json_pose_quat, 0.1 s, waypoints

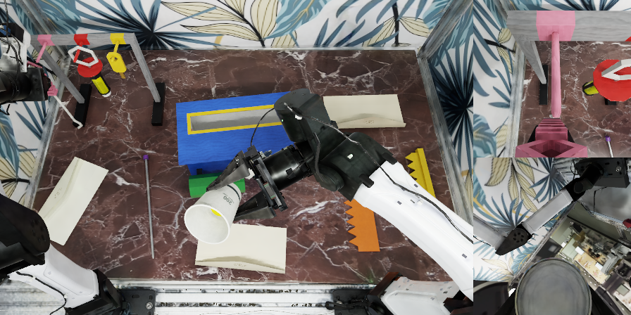R 156 33 335, -41 88 -24, -65 -47 -60, 59. L 455 447 248, 63 1 -78, 1 -100 -1, 22. Camera 3 1 867, 40 2 -92, 0 -100 -2
{"right": {"position": [0.156, 0.033, 0.335], "rotation": [0.483, -0.765, 0.183, 0.384], "gripper": 0.059}, "left": {"position": [0.455, 0.447, 0.248], "rotation": [0.004, -0.943, -0.002, -0.331], "gripper": 0.022}}

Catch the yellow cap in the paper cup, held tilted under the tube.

{"right": {"rotation": [0.482, -0.765, 0.188, 0.383], "gripper": 0.049}, "left": {"position": [0.467, 0.445, 0.246], "rotation": [0.004, -0.944, -0.004, -0.329], "gripper": 0.000}}
